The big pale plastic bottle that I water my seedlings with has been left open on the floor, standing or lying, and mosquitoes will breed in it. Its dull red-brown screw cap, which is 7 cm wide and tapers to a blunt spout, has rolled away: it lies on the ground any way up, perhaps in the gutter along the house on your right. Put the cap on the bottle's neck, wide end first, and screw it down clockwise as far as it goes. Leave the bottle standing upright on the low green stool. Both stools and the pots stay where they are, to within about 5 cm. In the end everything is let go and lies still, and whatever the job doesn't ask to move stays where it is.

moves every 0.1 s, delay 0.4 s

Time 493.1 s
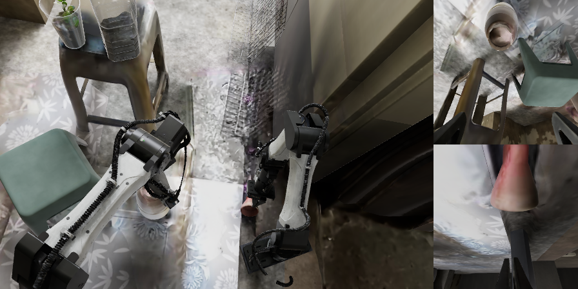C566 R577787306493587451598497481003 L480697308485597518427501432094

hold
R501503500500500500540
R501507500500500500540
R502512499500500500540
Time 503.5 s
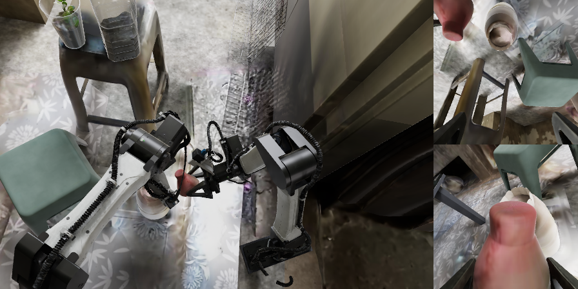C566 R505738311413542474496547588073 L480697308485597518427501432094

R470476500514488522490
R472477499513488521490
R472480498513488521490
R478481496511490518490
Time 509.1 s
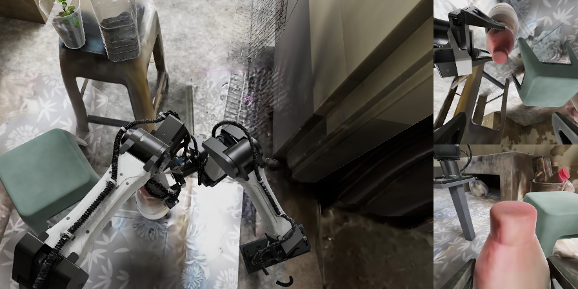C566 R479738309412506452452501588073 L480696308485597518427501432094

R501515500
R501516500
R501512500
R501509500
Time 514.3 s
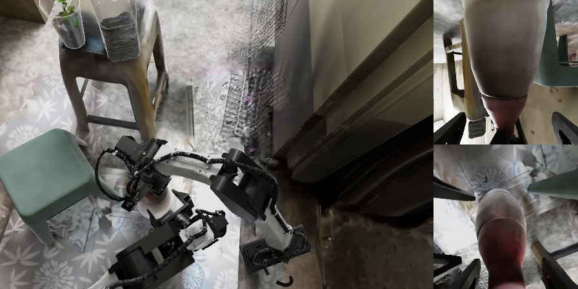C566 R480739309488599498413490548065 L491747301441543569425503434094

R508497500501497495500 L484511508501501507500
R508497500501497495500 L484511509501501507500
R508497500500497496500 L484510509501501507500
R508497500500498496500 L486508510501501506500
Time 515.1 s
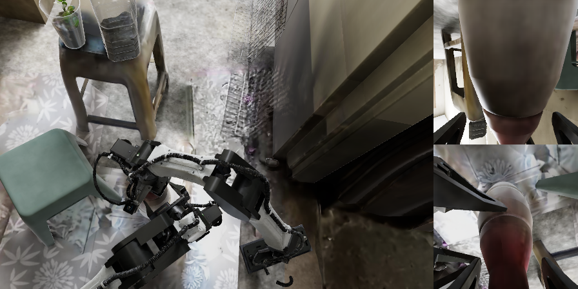C566 R481741310495600501409495542065 L487750308441540570424503435094

R507497500500498496500 L491503503502500505500
R507497500500498496500 L491503503502500505500
R507497500500498496500 L491503502502500505500
R507497500500498496500 L490503502502500506500
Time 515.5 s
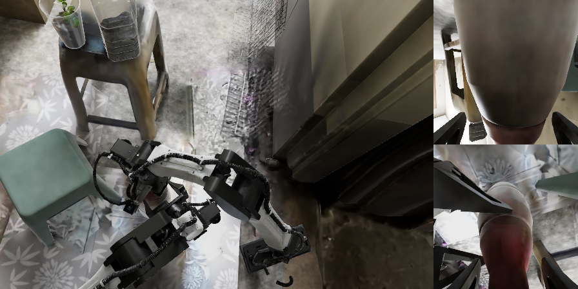C566 R481741310495600501409495542065 L487750309442540571424503435094

R507497500501498496500 L490503502501500506500
R507497500500499496500 L490503502501500506500
R506497499500499497500 L490503501501499505500
R506498498500499497500 L490503501502499505500
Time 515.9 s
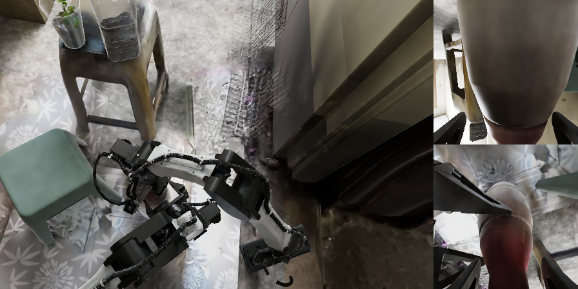C566 R481741310495600501409495542065 L487750309442540571424503436094

R506498498 L490503501502499505500
R505498497 L490503501502499505500
R505498497 L490503501502499505500
R505498496 L490503501502499505500
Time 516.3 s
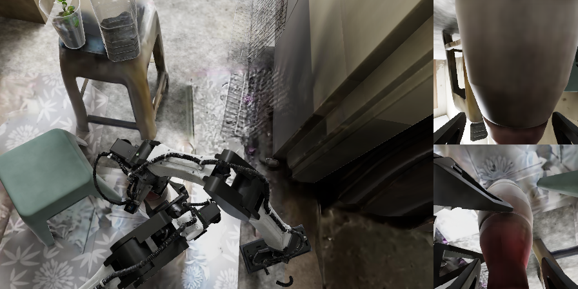C566 R482741311496600502409496541065 L487750309442540571423503436094

R505498496 L490504501501499505500
R505498496 L492505500500499504500
R505498496 L495504499
R505498496 L497502499
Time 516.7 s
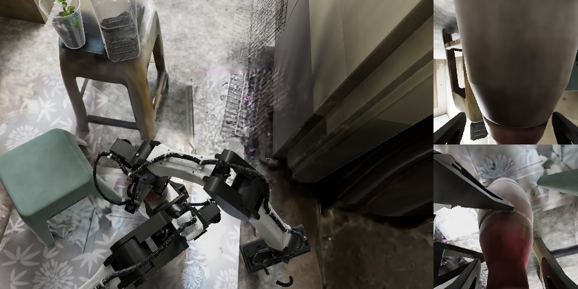C566 R482741311497600503409496541065 L487750309442539571423503436094

R505498496 L498502499
R504498497 L498502499
R503498497 L498502499
R501498498 L498502499
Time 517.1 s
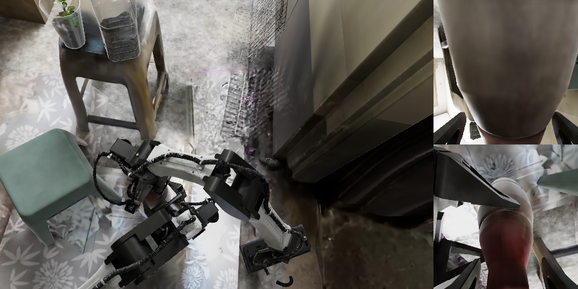C566 R482741311497600503409496541065 L485750310440537571424501435094

R500498499 L498502499
R500498499 L498502499
R499498499 L498502499
R499498499
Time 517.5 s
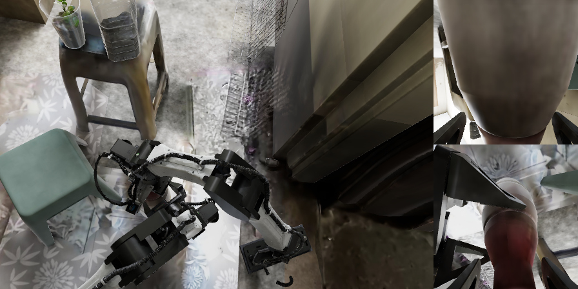C566 R483741310499600502409498540065 L485750310440537571424501435094

R499498499
R499498499
R499498499
hold
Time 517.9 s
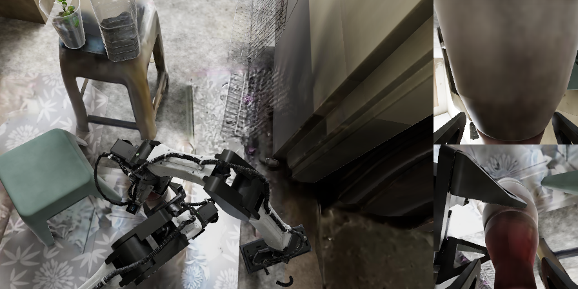C566 R483741310499600502409498540065 L485751309440537571424501435094

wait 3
R498501499 L498503502
R497502497 L496505505
R497503497 L496505505
R498503498 L497505506
R499503500 L500505507
R499503501500502500460 L502504505
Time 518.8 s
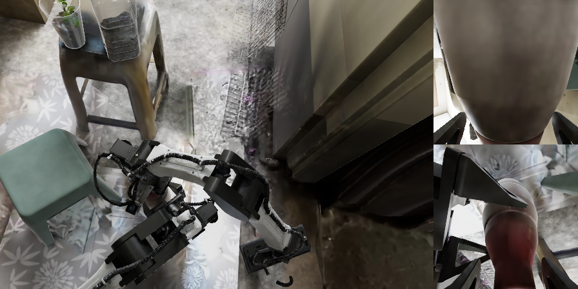C566 R483741310499600502408498540065 L484751309439536571424500435094

R499503501500502500460 L503503504
R499503501500501500460 L503502503
R498503502500501501460 L503502503
R498503502500501501460 L503502502
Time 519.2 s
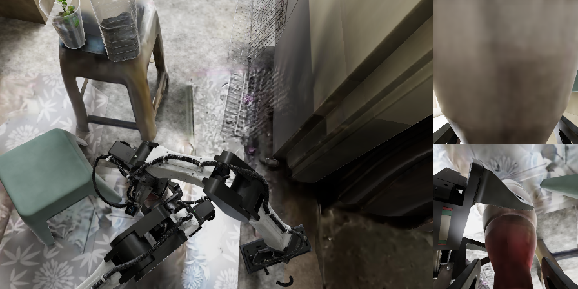C566 R483740309499600502408498539057 L482752311438536570425499434094

R498506502 L503502502501502499460
R499509502 L503501502501502499460
R499510503 L502501501501501499460
R499510503500517501490 L502501501501501499460
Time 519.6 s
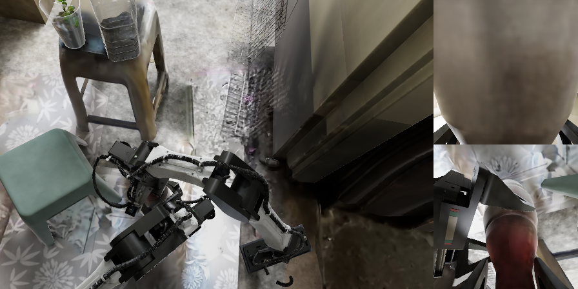C566 R483740309499600502408499539049 L482753311439536570425500434094

R499510503500533501490 L502501501500501499460
R499510503500547501490 L502501501
R500509503500554501490 L502501501
R500510503500558501490 L502501501
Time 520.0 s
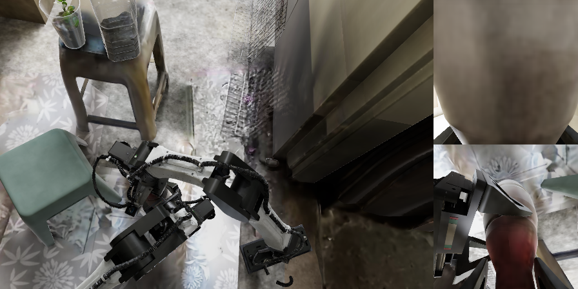C566 R483740309499600502408499540049 L482753311439536571424500435083

R500510503500559500490 L502501501
R500509503500560500490 L502501501
R501509502500560500490 L502501501
R501510502500561500490 L502501501
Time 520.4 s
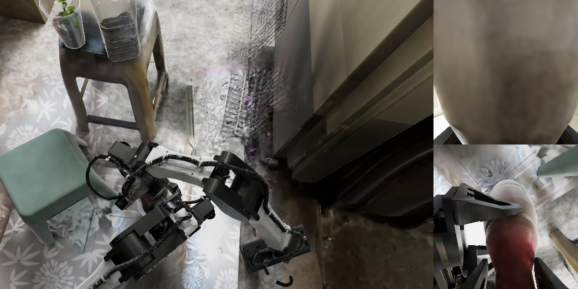C566 R482740309500600502430498571049 L482753311439536571424500435083

R501510502500561500490 L502501500
R502510502500561500490
R502510501499562500490
R503510501499548500490
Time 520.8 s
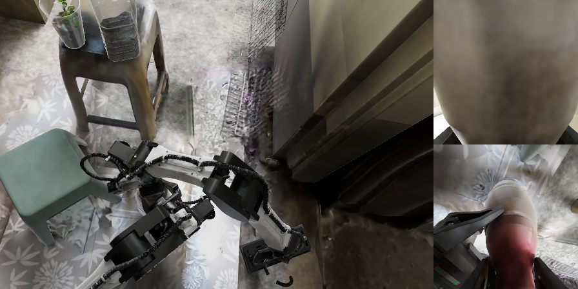C566 R481740310501600503483497598049 L482753311439535571424499435083

R500500500500500500490 L500500500500500500490
R500500500500500500490
R500500500500495500490
R500500500500497500490
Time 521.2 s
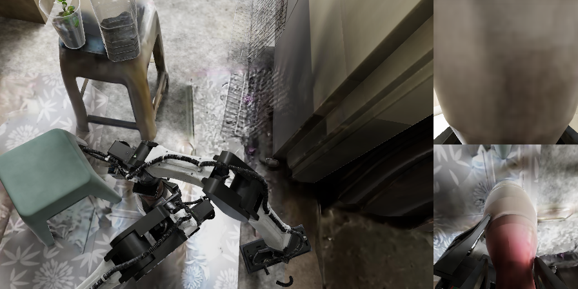C566 R481740310502600503519497598049 L482753312439535572423499436083

R500500500500497500490
R500500500500504500490 L500499500
R500500500500512500490 L500497500
R500501500500519500490 L500496500
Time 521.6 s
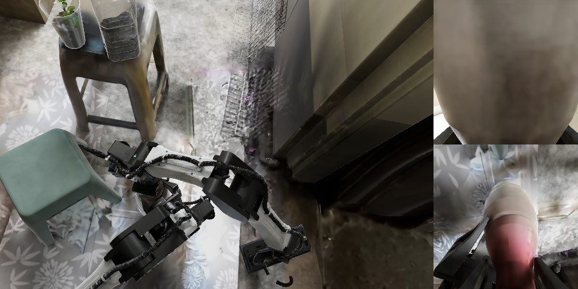C566 R481740310502600503523497597049 L482753312439535572423499436083

R500500500500526500490 L500494500
R500500500500530500490 L500493500
R500501500500533500490 L500491500
R500501500500535500490 L500492500
R501501499500537500490 L501492500
R500501499500538501490 L501492500
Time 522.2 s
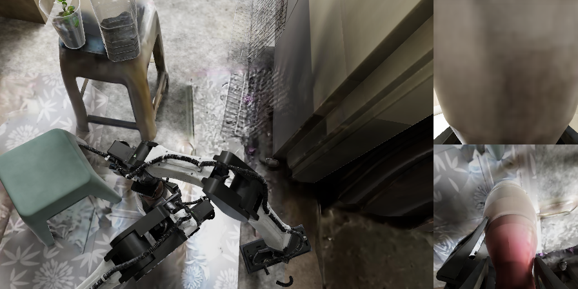C566 R480740311502600503532497595049 L482753312439534572423499436083

R501501499500538501490 L501492500
R501501499499531501490 L501492500
R501501500499528501490 L501492500
R500501500499526501490 L501492500
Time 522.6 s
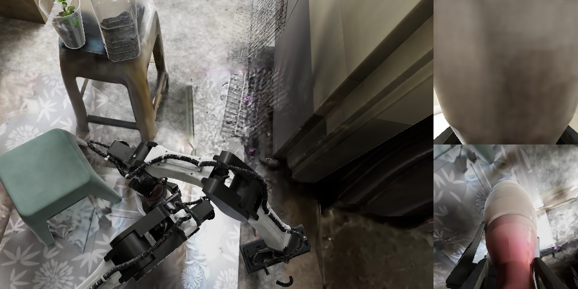C566 R480740311503600503553496585049 L482753311439534572423500436083

R500501500499524501490 L501492500
R500502500499522501490 L501492500
R501502499499519501490 L500492500
R501502499499518501490 L501492500
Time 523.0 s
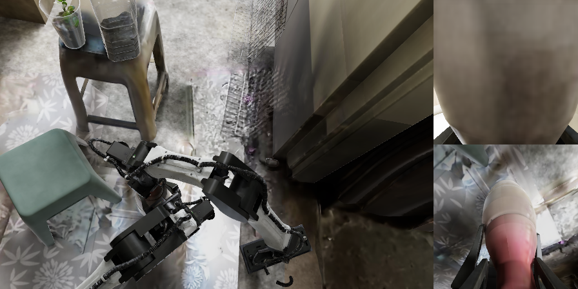C566 R480740311503600503561495579049 L482753311439534572423499436083

R501502499499518501490 L501492500
R501502500499517501490 L500492501
R501501500499517501490 L500492502
R501501500499517501490 L501492502
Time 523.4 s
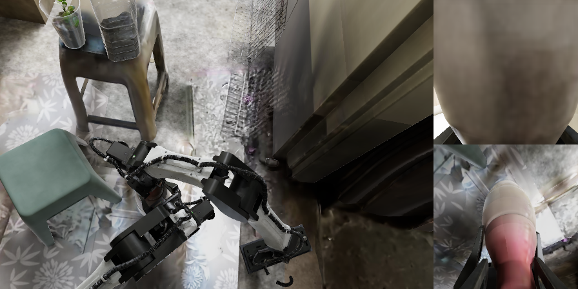C566 R480740311503600503565495576048 L482753311440535572423499436083

R501501500499517501490 L501492501
R501501500499517501490 L500492501
R501502500499524501490 L500490501
R501501500499531501490 L500489502
R501502499499537501490 L501488502
R501502499499541501490 L501487502
R501502498499535501490 L501487502
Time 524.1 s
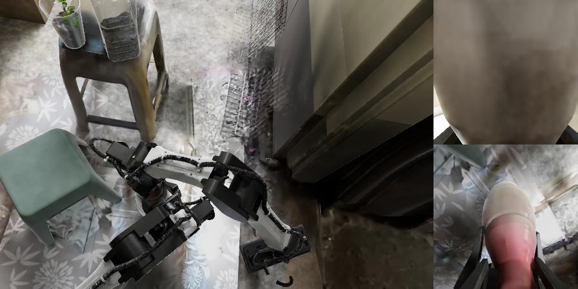C566 R480740311504600503566495575048 L482753311440535571423499436083

R502502497498526501490 L501487502
R502503497498520501490 L500487502
R502503496497517501490 L500487502
R502503496497515501490 L500487502
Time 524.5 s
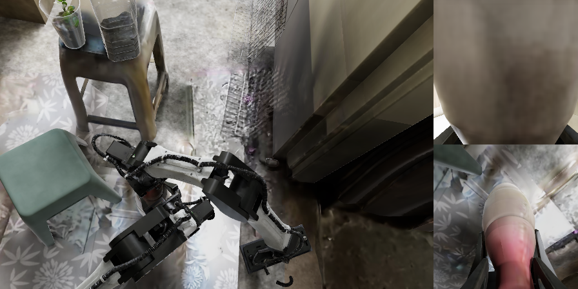C566 R480740312503600504580495559047 L482753311440536571423499436083

R502503496497514501490 L501487502
R502503495497514501490 L500487502
R502503496497513500490 L500487503
R503503496497510500490 L501487504503500502490
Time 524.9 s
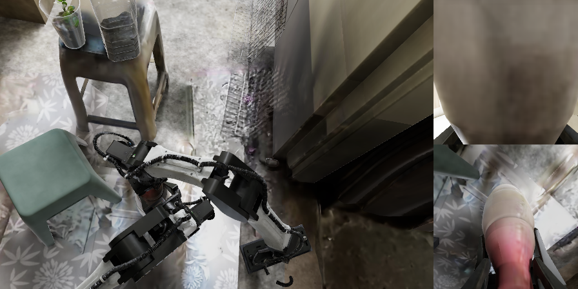C566 R480740313503600504583495555047 L482753311440537571423499436083

R503503496497508500490 L500487504503500502490
R503503495497506500490 L501487504503500502490
R503503495497506500490 L501487504503500502490
R503503495497505500490 L501487504503500502490
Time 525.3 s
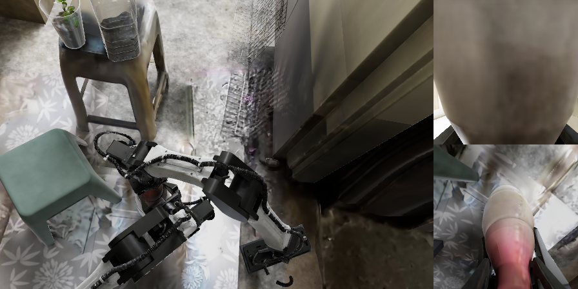C566 R480740313503600504587496550046 L482753310440538571424499436082

R501502497497502500521 L501487504503500502490
R500500499497498500521 L501487504503500502490
R503481500497498500524 L501487504503500502490
R505463503499498500507 L501488505504500502490
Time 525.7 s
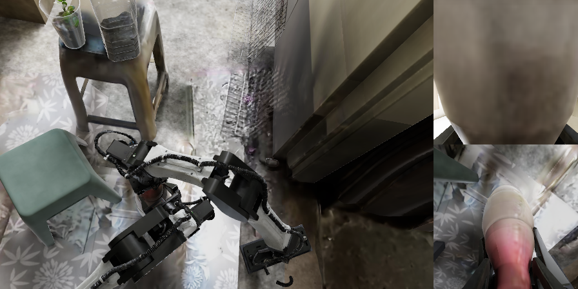C566 R480740313503600504587496548045 L482753310440538570424499436082

R514445506498498503509 L502488506505500501490
R523431510498500506506 L503489506506500501490
R537426515496501512509 L504489507506501500490
R546431517495501515507 L505489507506501500490
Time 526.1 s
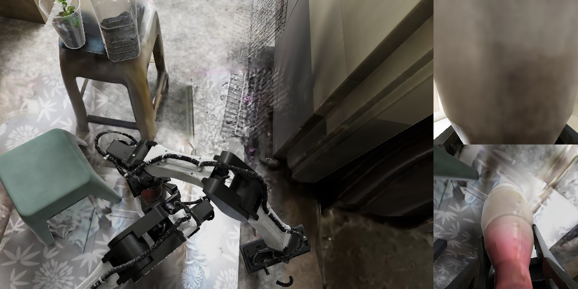C566 R480739312504600501588496547069 L482753310439539569424497435082

R550450512494500514509 L505489507506501500490
R545467508495499513506 L505490507507501500490
R539476504496498513500 L504490507506501500490
R524483501498496511500 L504490507506501500490
